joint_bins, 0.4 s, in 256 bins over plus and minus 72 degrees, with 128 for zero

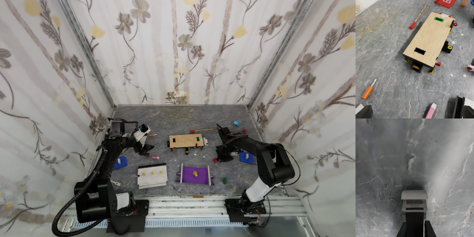R joints 14 96 55 -48 -6 88, 257 -220 21, -4 10 -99, -96 -28 1, 18. L joints 7 74 52 -36 49 50, 304 217 177, 41 -70 -58, -86 -51 0, 94. Camera -127 63 893, 64 -2 -77, -1 -100 1

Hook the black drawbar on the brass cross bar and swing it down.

128 128 128 128 128 128 36 128 128 128 128 128 128 255
